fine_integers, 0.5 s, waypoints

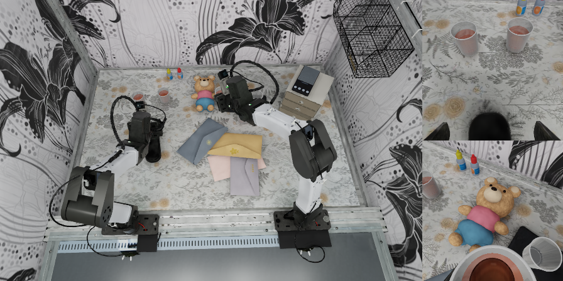R 470 -33 158, 72 38 -58, 47 -89 0, 50. L 376 264 113, 80 7 -59, 9 -100 0, 76. Camera -166 21 995, 46 -1 -89, -3 -100 0
46992,-3283,15796,-25408,-6299,-13063,4991,37610,26354,11283,-27680,-1174,-13965,7615

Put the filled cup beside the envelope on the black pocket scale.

49132,-19182,22154,-27143,-2755,-13793,4830,37610,26354,11283,-27672,-1177,-13992,7590
